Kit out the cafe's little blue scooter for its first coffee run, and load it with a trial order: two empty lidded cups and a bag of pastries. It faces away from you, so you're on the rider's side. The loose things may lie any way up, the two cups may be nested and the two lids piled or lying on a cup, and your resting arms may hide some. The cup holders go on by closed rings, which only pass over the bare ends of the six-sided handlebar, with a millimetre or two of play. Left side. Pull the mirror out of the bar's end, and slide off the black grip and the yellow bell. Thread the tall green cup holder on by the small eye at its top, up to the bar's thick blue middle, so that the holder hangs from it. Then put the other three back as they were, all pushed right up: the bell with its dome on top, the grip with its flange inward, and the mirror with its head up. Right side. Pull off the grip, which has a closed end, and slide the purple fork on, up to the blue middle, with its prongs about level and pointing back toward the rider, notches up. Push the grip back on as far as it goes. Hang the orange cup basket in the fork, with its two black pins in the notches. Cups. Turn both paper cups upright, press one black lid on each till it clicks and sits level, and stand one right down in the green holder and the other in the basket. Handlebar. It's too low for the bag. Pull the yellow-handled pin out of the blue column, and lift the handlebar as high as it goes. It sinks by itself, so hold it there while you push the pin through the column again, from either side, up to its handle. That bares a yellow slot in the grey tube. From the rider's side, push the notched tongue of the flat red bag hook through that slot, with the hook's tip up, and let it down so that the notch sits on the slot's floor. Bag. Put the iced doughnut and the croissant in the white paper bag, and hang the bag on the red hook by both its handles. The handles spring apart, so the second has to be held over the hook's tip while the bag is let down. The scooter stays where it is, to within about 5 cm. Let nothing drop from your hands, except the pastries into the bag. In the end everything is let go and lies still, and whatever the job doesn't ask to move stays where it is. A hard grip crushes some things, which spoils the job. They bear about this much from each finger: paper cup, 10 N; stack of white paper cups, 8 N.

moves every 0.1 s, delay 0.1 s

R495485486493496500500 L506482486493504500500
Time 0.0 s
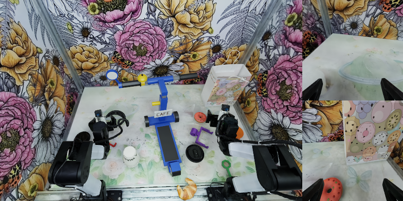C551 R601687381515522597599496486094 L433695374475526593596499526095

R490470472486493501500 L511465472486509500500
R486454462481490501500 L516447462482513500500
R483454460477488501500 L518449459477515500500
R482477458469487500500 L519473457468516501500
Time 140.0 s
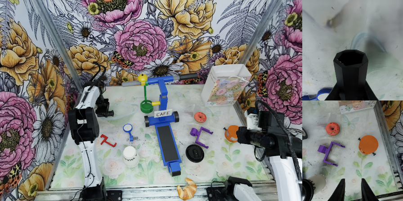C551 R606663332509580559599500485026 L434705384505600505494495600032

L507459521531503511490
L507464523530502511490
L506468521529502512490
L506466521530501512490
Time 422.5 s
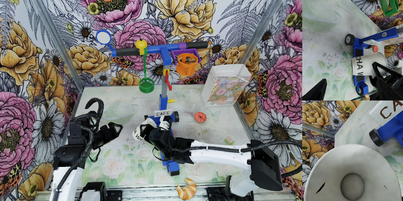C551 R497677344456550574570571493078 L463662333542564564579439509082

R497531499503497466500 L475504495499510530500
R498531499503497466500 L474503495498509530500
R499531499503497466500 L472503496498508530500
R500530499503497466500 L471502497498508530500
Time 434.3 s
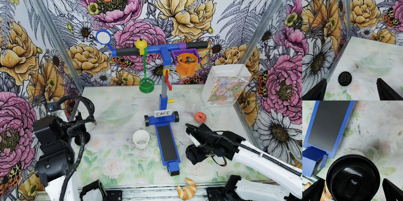C551 R557692321484595528586499552094 L419639334468542585594500535082

R500500500
hold
R500500500500500500495
R500500500500500500495
R500500500500500500492
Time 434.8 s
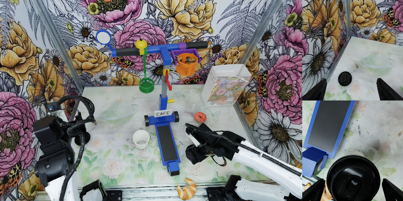C551 R557692321484595528586499552090 L419639334468542585594500535082

R500500500500500500492
R500500500500500500492
R500500500500500500492
R500500500500500500492
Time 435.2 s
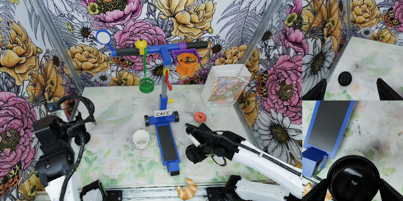C551 R557692321484595528586499552078 L419639334468542585594500535082

R500500500500500500492
R500500500500500500492
R500500500500500500492
R500500500500500500492
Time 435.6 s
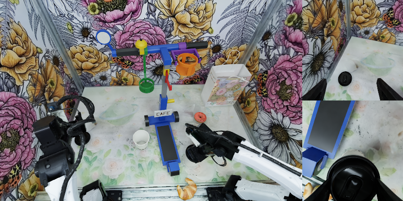C551 R557692321484595528586499552070 L419639334468542585594500535082

R500500500500500500495
R500500500500500500495
R500492500500500500506
R500484500
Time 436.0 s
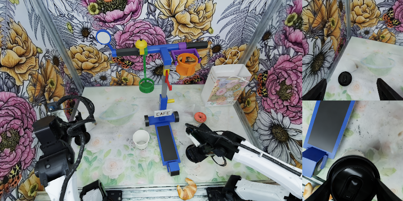C551 R557692321484595528586499552069 L419639334468542585594500535082

R500473499
R500464500
R502472499
R504486497
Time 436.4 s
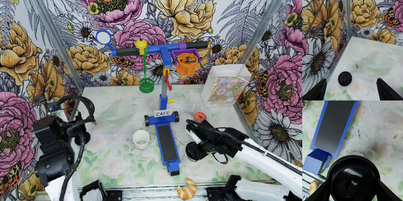C551 R556683322482594530586500552069 L419639334468542585594500535082

R506497494498500497500
R505498495
R503497497
R503497499
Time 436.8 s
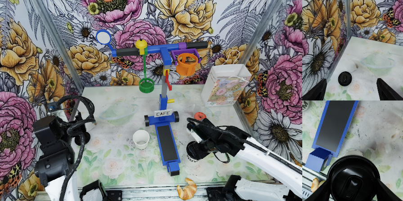C551 R557683321484594528586499552069 L419639334468542585594500535082

R502496500
R501496501
R500497501
hold
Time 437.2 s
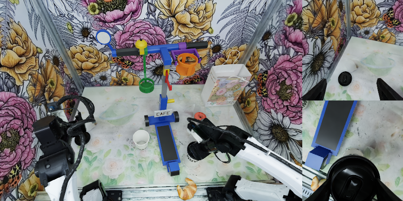C551 R557682321484595528586499552069 L419639334468542585594500535082

hold
hold
hold
hold
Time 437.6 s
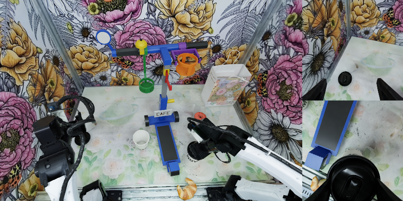C551 R558682321485595529586498552069 L419639334468542585594500535082

R485499505500496500500
R470499509499491501500
R461499511499489501500
R457498513500487502500
R454497513500486503500
